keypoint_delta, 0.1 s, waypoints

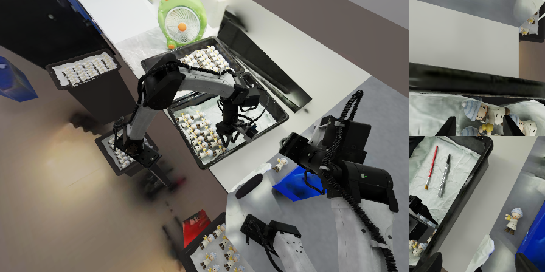R 272 495 206, 2 81 59, 86 29 -43, 70. L 104 646 293, 4 80 -60, -71 -40 -58, 44. Camera 721, 0 90 45, 100 0 0

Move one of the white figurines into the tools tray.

R499500500498499502506501497 L499521493488504504493508509
